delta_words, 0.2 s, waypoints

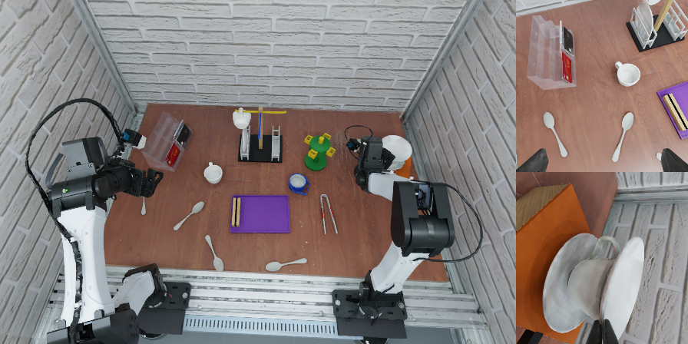R 423 812 576, 64 46 61, 36 -89 30, 4. L -299 642 415, 24 70 67, 94 1 -34, 84. Camera 932, -1 84 54, 100 1 0

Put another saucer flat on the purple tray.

R right 1 up 22 near 2 tipaway 0 close 4 L right 0 tipaway 0 close 1
